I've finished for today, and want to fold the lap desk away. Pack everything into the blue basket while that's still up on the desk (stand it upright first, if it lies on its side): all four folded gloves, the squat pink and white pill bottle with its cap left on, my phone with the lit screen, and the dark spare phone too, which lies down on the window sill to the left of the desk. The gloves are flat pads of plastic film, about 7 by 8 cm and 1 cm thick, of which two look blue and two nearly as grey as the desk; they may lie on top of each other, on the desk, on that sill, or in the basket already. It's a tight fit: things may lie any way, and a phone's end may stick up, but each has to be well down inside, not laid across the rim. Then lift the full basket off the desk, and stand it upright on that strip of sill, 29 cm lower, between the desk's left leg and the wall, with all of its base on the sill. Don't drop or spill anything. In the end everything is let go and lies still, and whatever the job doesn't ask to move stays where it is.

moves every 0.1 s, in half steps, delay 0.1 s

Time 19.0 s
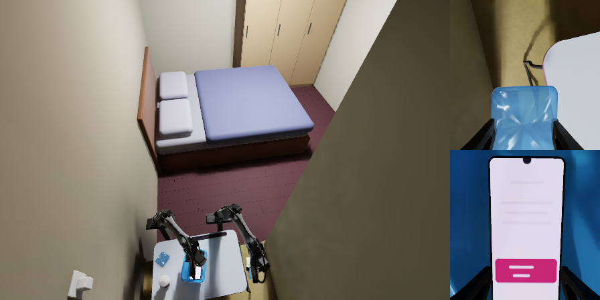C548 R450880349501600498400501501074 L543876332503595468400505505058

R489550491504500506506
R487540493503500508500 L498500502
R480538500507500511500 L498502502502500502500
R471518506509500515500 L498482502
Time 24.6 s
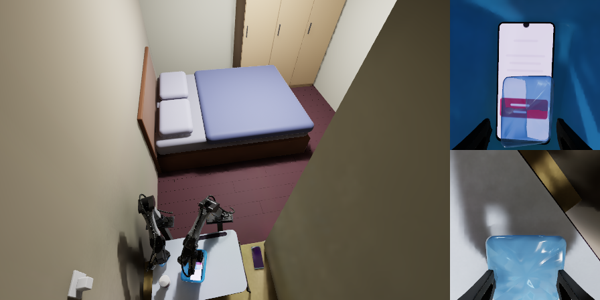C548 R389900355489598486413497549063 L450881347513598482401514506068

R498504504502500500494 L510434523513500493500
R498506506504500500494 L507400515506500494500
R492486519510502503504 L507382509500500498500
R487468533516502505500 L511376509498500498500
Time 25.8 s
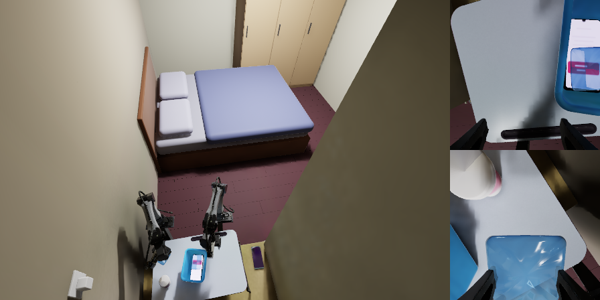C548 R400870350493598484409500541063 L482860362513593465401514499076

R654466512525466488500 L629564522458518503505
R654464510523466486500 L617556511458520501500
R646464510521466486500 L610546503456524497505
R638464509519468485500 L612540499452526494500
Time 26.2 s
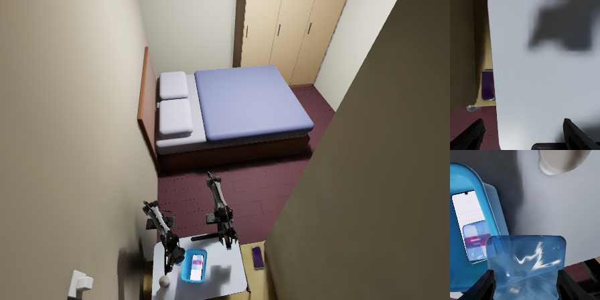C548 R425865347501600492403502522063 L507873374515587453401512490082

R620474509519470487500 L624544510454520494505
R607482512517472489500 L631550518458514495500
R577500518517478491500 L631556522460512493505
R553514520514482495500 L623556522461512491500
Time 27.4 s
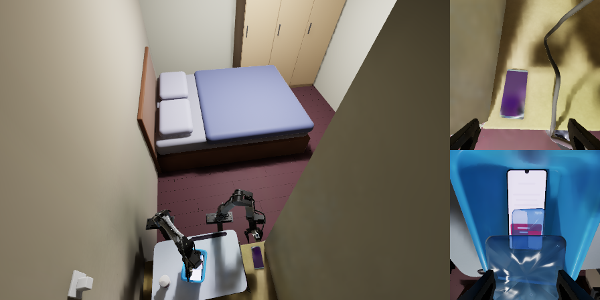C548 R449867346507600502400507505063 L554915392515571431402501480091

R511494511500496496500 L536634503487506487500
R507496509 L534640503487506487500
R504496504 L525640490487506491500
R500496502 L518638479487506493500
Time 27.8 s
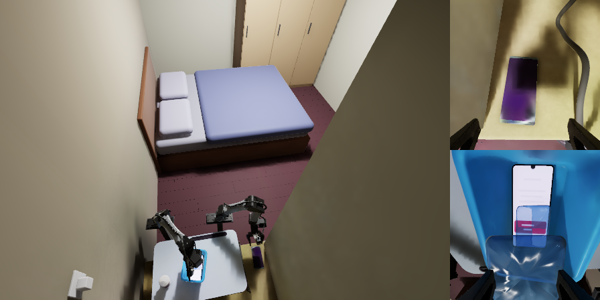C548 R450867347509600503400509503063 L559939394515570431402502481091

R498496500 L502606470488504495500
R496496500 L491576465488504497500
R496494500 L482536471488504501500
R498494500 L482518478490502501500
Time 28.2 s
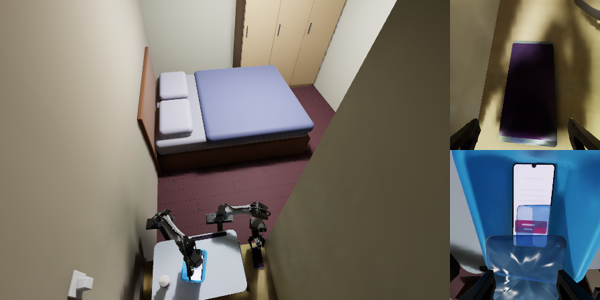C548 R451867347509600503400509503063 L564959393517569430402505481091

R498492498 L477508488490502503500
R498492498 L471508492491502507500
R498494498 L466510493491502507500
R498492498 L466510493491502509500
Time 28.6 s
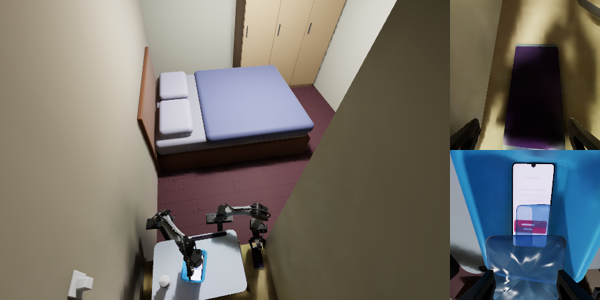C548 R451867348509600504400509503063 L566960391518568429402508482091

R498494498 L468508493491502507500
R500496498 L474506494493502508500
L484500495
L496498498
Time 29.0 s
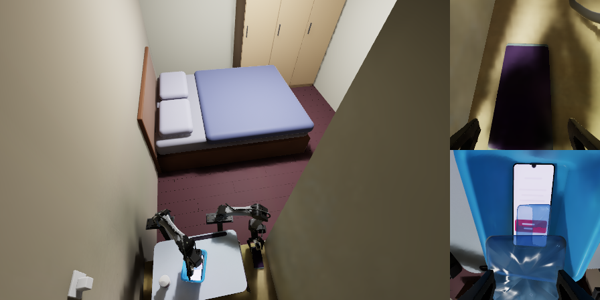C548 R451867348509600503400509503063 L562961390516567427402504482091

hold
hold
hold
hold
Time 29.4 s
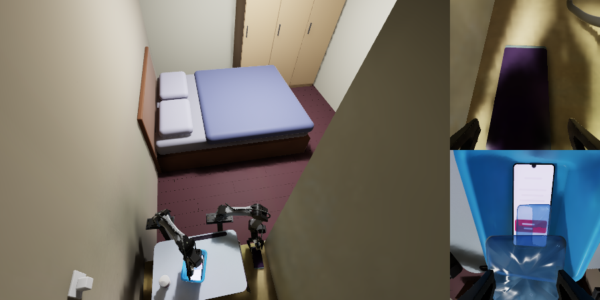C548 R451866348510599503400509503063 L562961390515566426402503483091

R502516494498500498500 L506510502
R507532491496500496500 L512518505500496498500
R504558498498500498500 L512530497
R503576508 L509540487
R503578508500502498500 L511536485
R506572504 L513528485
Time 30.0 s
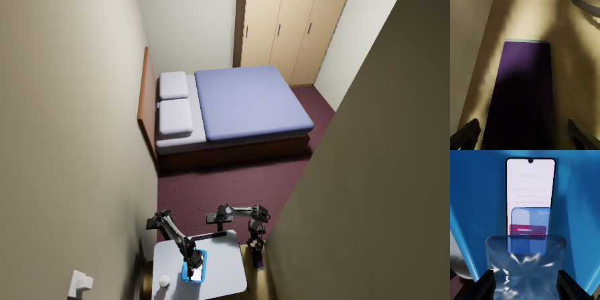C548 R449875349508600504400508503063 L562966389516566426402502481091

R512554499496502496500 L513518491
R512542497496502496500 L514516497
R512524497496502496514 L512516499
R508520501498502498510 L510516501
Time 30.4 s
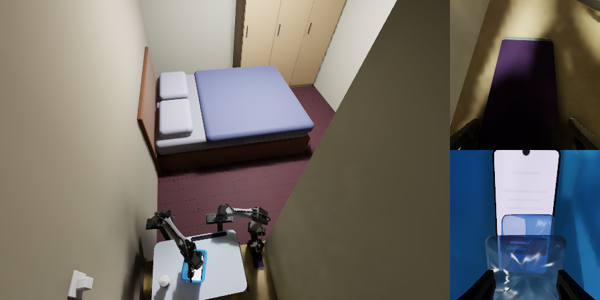C548 R449883349509600504400509503065 L563969388516565426402503481091

R504516506500502500505 L508512501504500498470
R499512510502502502500 L508510501504500498470
R495492514504502504500 L506506500504500498482
R491470515506502504500 L506506502504500498482
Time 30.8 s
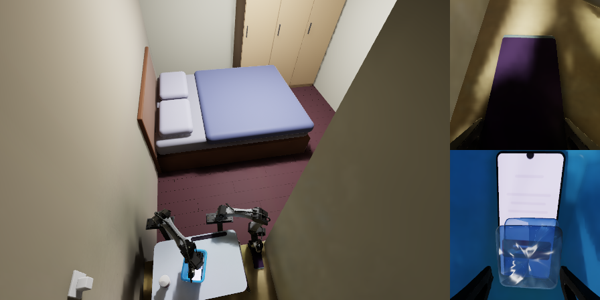C548 R450884348510599503401510503072 L563970388516565426402503481080

R495438510502500502500 L506506502504500498482
R502412500498500500500 L506508502
R491402487482498495500 L506486502
R474408480468494495500 L504466502
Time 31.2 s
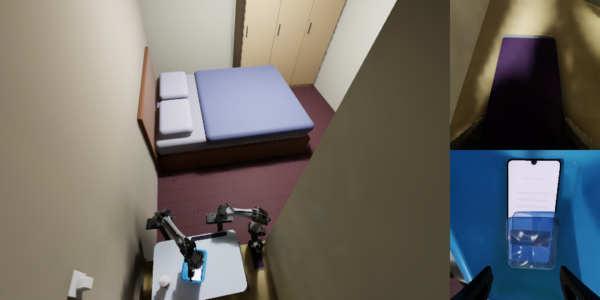C548 R451877348510599502401510503072 L563970388516565426402503481080

R442430477454490496505 L496422502
R424450470444486498505 L498378498
R417474461436484497506 L503346492498500494490
R418482443428484494500 L509336487495502490490
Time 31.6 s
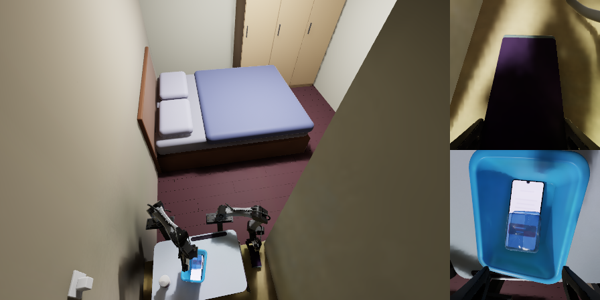C548 R444862348515598485401514496076 L558964389513569428402499481080

R421484434422482494505 L503342486495500490490
R423480430418480496500 L487352487494500496490
R423470430412480495505 L473366488496500502490
R421462430408478493500 L469374490498500504490
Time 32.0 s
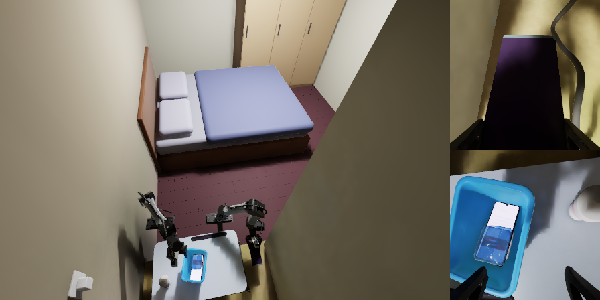C548 R427862344518589457402512483082 L556940388515568428402502481080

R415460433406480491506 L463378491497502508490
R413458433405482488500 L455382490499504512490
R425470434414484491505 L451382488499508514490
R437480435420484496500 L443382485499512518490
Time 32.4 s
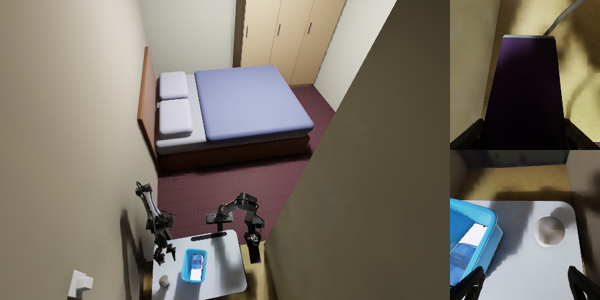C548 R406862337523563426404505474090 L551919386512569428401500483080

R469510435440482497500 L456372476497520510490
R491536441458482499500 L468360467496526502490
R516556445476482500500 L489362461492530493490
R526564452486486499500 L499366460489530489490
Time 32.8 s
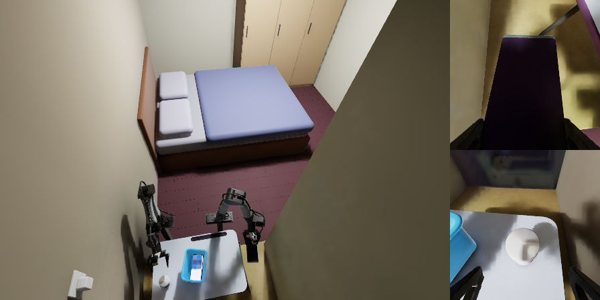C548 R397871330525548416404498471092 L547901383505570429400499492080

R525544460486490497500 L494398469491524493490
R521528466486494495500 L484422475490520497490
R516504477484496495500 L481446482490514499490
R513492485484496495500 L487456487488510499490
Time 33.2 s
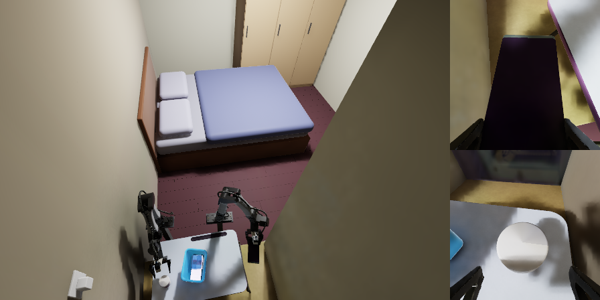C548 R399881325527549417405497468092 L549889379501570428400503501080

R509488491488496495500 L497458488486508495490
R506492496490496495500 L505456484485506493490
R506500498494496496500 L509456483485504491490
R508502501496496496500 L511456483485504491490
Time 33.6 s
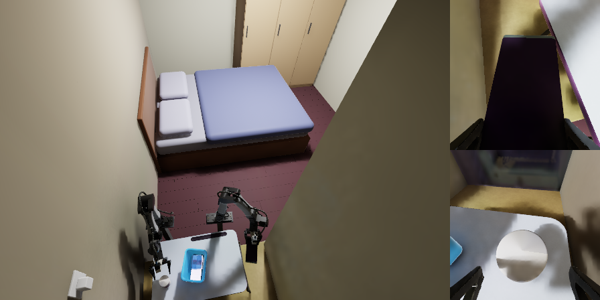C548 R400880323527545415405497468092 L546889379497571429400500504080

R506504502 L509460485487504491490
R504504502 L505472488491504493490
L500488494494502498490
hold
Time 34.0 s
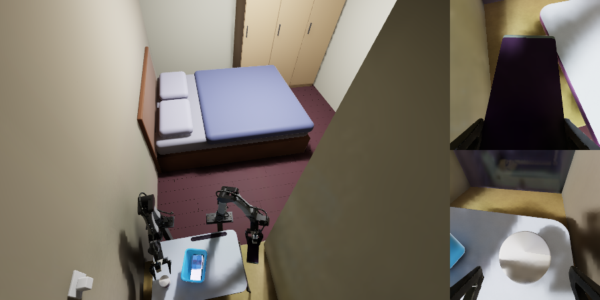C548 R400880323529543415406497466092 L547884377498566425400504506080

hold
R500504502 L500504502
R500504502 L500504502
L500504502
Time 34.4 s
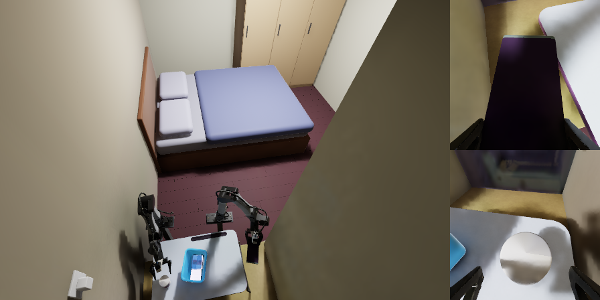C548 R401880323530543415406498466092 L547884377498566425400504506080

L498504502
L498504502
L498504502
L498504502
L498504502
L498504502
L498504502
L498504502
L498504502
L498504502
L498504502
L488486505504500506490
L479466508505500512490
L488424505503498508490
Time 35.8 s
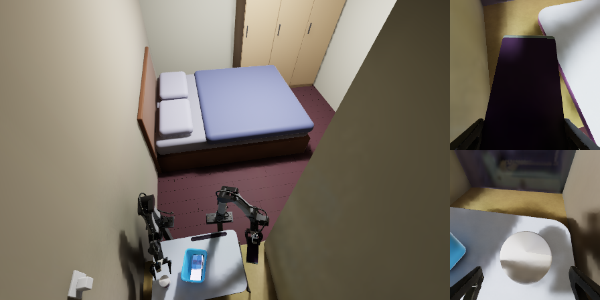C548 R401880323530543415406498466092 L546884377497566425400502506080

L504384498502496498490
L487374491506490496490
L459386487512484503490
L403424480521482510490
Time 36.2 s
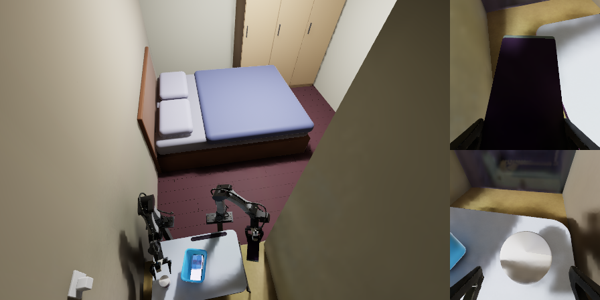C548 R401880323530543415406498466092 L545868376499566425400504505080

L377450478527480512490
L369466478530480506490
L375480480528478504490
L393488482528474502490
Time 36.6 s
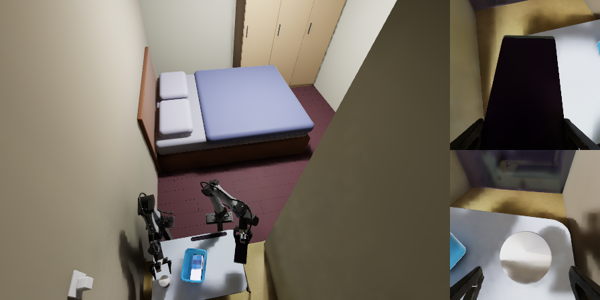C548 R401880323530543415406498466092 L525857371497571430400503507080

L411490481526470500490
L423488480522468496490
L430478476519466493490
L432464469513466491490
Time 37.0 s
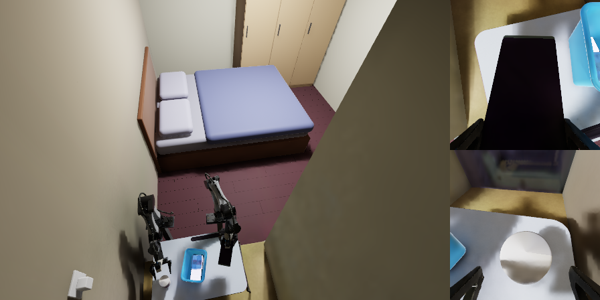C548 R401880323530543415406498466092 L499856367494582443400499509080

L431450460509466491490
L419450454509468489490
L408454451511470489490
L394452445511474487490
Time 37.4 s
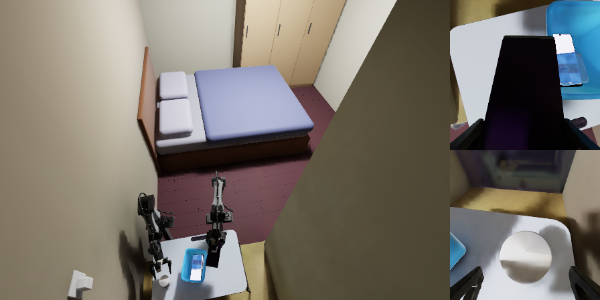C548 R401880323530543415406498466092 L479852363495588453400499509080

L390448439507476485490
L400454440503476484490
L414464445501478486490
L449486458497476486490
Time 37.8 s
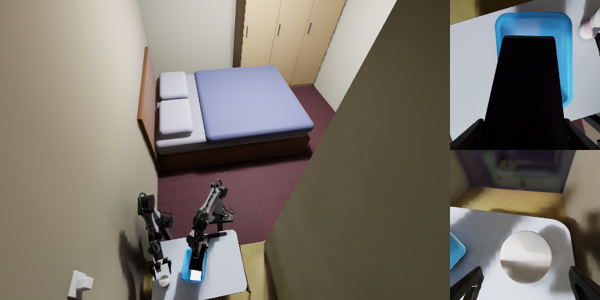C548 R401880323530543415406498466092 L454847356496593463401500511080

L475502464495478486490
L504514474493480487490
L516516473489484487490
L520504474485486489490
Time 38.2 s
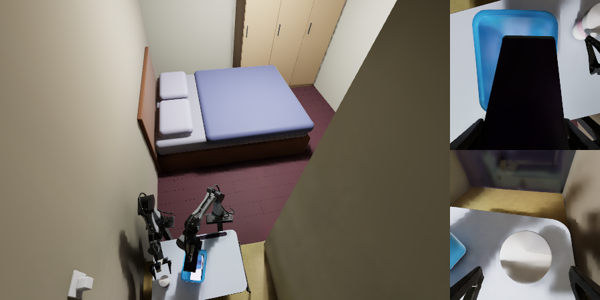C548 R401880323530543415406498466092 L446850354499595468400501506080

L518500473485490489490
L518490471483490489490
L516488469483490491490
L518488469483490489490
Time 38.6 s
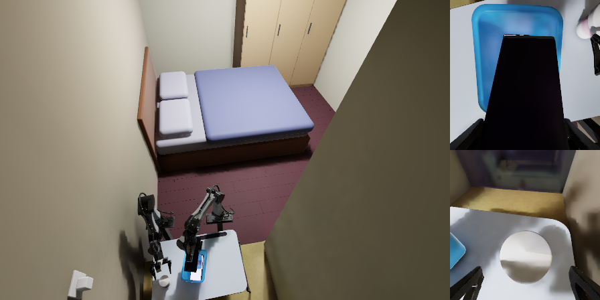C548 R401880323530543415406498466092 L447852354500595469400502505080

L518488471485490489490
L518488475485492491490
L514490479489494491490
L511492485492496493490
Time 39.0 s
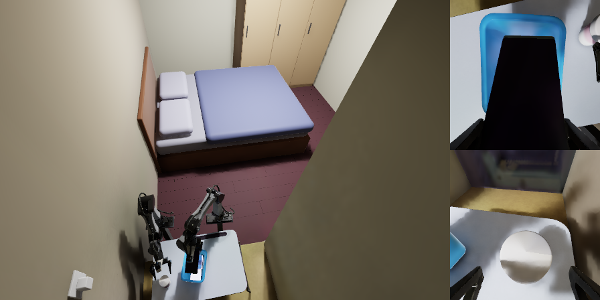C548 R401880323530543415406498466092 L448851352503593465400504502080

L507494492494498496490
L504496496
hold
hold
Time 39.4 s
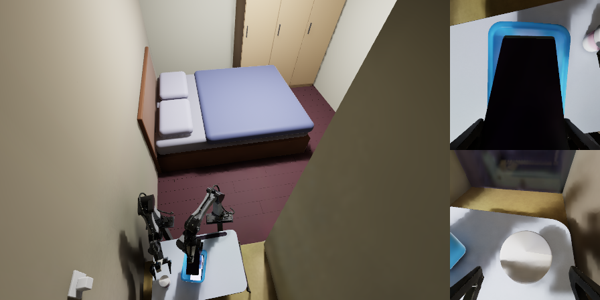C548 R401880323530543415406498466092 L449851351506592462400507500080

hold
hold
R503508488498500500500 L496516496498500502490
R508518477496500500500 L492534493494500504490
R513534467 L495562488
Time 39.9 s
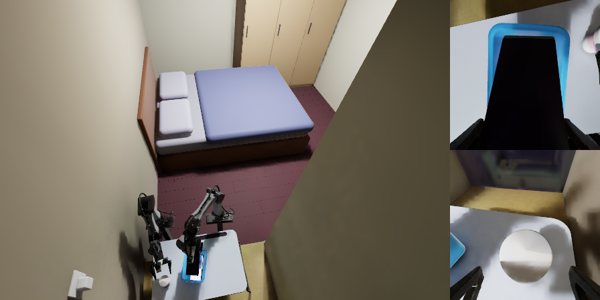C548 R401882323530545416406498466092 L449851350506592461400507500080

R516530455492500499500 L497578484
R518510451486500497500 L496576478
R518496451484500497500 L492574471494500504490
R515486463482500497500 L494576477498500502490
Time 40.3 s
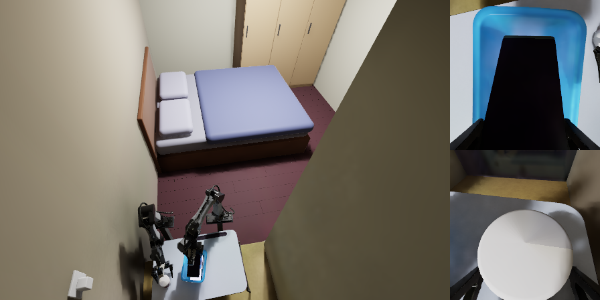C548 R402893320529550418406499466092 L449863350506592461400507500080

R510484473484502497500 L497580484
R508482481486502497460 L503570490
R505478482488502497460 L502558494
R505478484490502497472 L501536492500500500514
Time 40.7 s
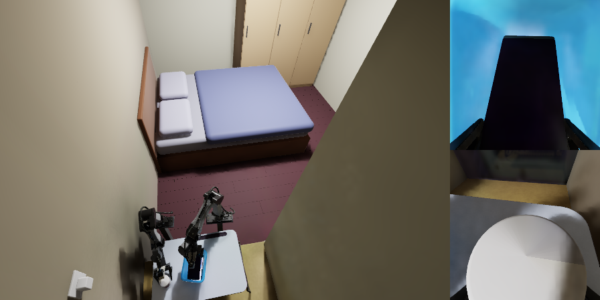C548 R403895318529547417406498466064 L448874349506592461400507500080

R505478486490500497492 L500524494500502500507
R503486488494500500493 L502518498
R503492492496500500493 L507522509508502497500
R502486500504500502490 L513506517512502495500
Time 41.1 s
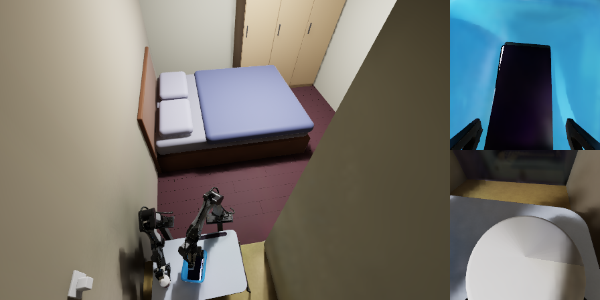C548 R403894317529547417406498466053 L447875346505590457400505499087

R499480508512500503490 L514490521513502493500
R497444512514500505490 L516464521512504495500
R497410512512500503490 L519442520510504497500
R503376508508498507490 L547438536510508497500
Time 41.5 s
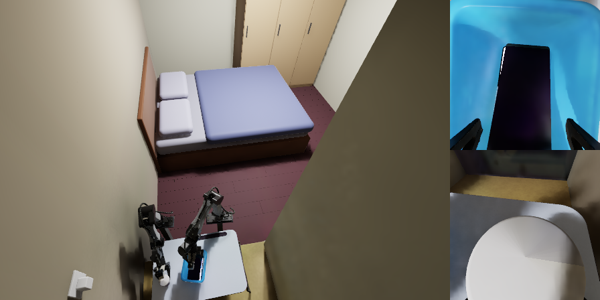C548 R402891319529551419406499466053 L447871346505590458400505499087

R505370510509494511490 L574444554512512495500
R520392524518482526490 L608468581516518495500
R533416539525472538490 L623492598521524494500
R552448552534458553490 L632516611527526494500
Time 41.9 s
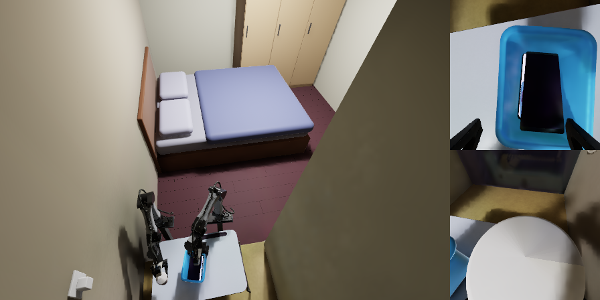C548 R405867317530550419408495462053 L460858349505588454400505500087

R561468561537450563490 L628522610526530496500
R567484563541444571490 L618520604524526500500
R567500563542440578490 L606520601524522504500
R563516561542442578490 L581520589521518508500
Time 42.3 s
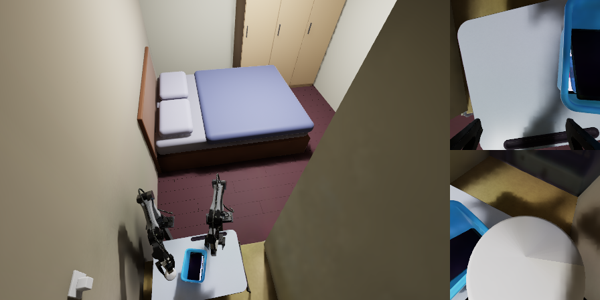C548 R419855321534567434424478439053 L485856362508590457400509501087

R555520563540444577490 L562522577521518512500
R545514560537448571490 L531524563519518514500
R540506553533450567490 L512524549517520513500
R532504551529454562490 L487522535513520513500
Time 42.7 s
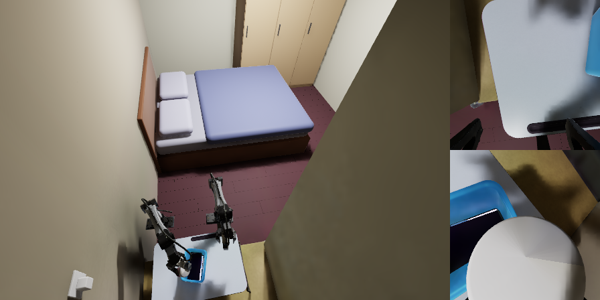C548 R434855326525586455454469417053 L501856370509592461400510500087

R526506548527458560490 L478520526511516513500
R525508542524462554490 L474518520509512513500
R526508532522466548490 L476518520509510513500
R514518527521472542490 L476518518509508513500
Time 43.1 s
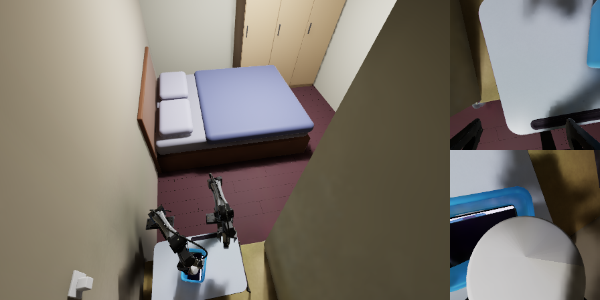C548 R445855328512593466480469407053 L501856372507592462401509505087

R504528526519476538490 L476518518509508513500
R484538531520484532490 L481516517509506513500
R476538528516490525490 L487512513505504508500
R476524524513494519490 L493508508504502504500
